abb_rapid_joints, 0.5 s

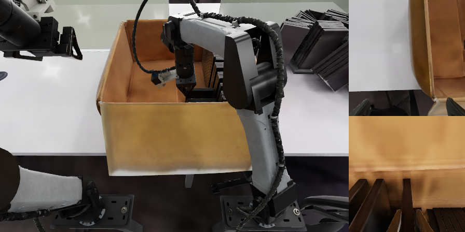R joints 29 129 114 -78 4 -63, 381 -34 92, 1 -9 -100, 100 3 0, 20. L joints 13 77 99 -85 7 12, 275 274 318, 47 -2 -88, 0 -100 2, 93. Camera -80 -2 565, 59 2 -80, 1 -100 -1
T_ROB_R: MoveAbsJ [28.8,128.7,114.5,-78.0,4.4,-62.5], vmax, fine, tool0;
T_ROB_R: g_MoveTo 19.6;
T_ROB_L: MoveAbsJ [13.1,77.4,99.0,-84.7,7.2,11.6], vmax, fine, tool0;
T_ROB_L: g_MoveTo 93.2;

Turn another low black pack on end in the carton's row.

T_ROB_R: MoveAbsJ [28.8,128.7,113.7,-77.8,4.6,-62.5], vmax, fine, tool0;
T_ROB_R: g_MoveTo 10.0;
